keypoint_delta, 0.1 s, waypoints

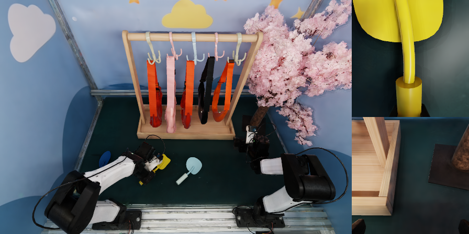R 380 800 509, 1 47 88, 100 1 -1, 96. L -135 847 314, 13 98 12, 71 -1 -70, 20. Camera 870, 0 77 64, 100 -1 0

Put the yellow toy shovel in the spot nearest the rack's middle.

R500500500 L498510499484500513513500484
